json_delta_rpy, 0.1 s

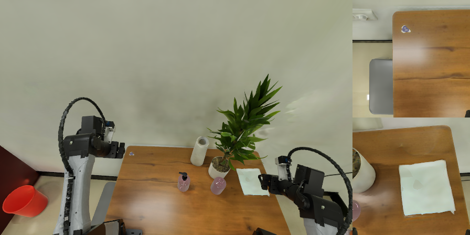R 218 -346 247, 64 -3 -77, -7 -100 -2, 89. L 276 355 303, 45 0 -89, 1 -100 1, 93. Camera -57 74 890, 69 1 -72, 5 -100 3

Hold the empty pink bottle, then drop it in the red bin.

{"right": {"position": {"x": -6.2, "y": 9.5, "z": -6.5}, "rotation": {"roll": 0.3, "pitch": -2.8, "yaw": -0.1}}}
